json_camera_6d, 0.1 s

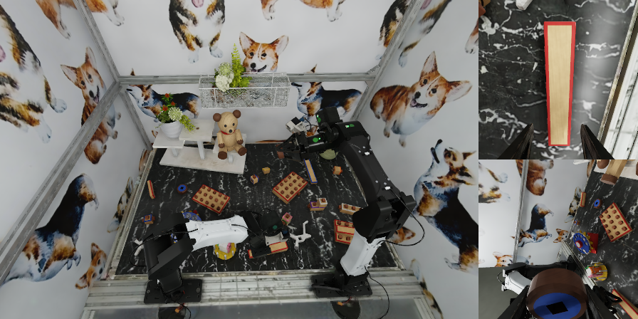R 142 -26 700, -95 23 22, 29 38 88, 51. L 89 340 795, 26 59 76, 20 74 -64, 47. Camera 884, 0 -65 -76
{"right": {"position": [0.142, -0.026, 0.700], "rotation": [-0.115, -0.897, 0.426, 0.293, 0.380, 0.878], "gripper": 0.051}, "left": {"position": [0.089, 0.340, 0.795], "rotation": [0.946, -0.316, -0.078, 0.195, 0.743, -0.641], "gripper": 0.047}}

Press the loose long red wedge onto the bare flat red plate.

{"right": {"position": [0.142, -0.026, 0.700], "rotation": [-0.114, -0.898, 0.426, 0.291, 0.379, 0.878], "gripper": 0.009}, "left": {"position": [0.086, 0.345, 0.797], "rotation": [0.950, -0.306, -0.062, 0.197, 0.743, -0.640], "gripper": 0.048}}
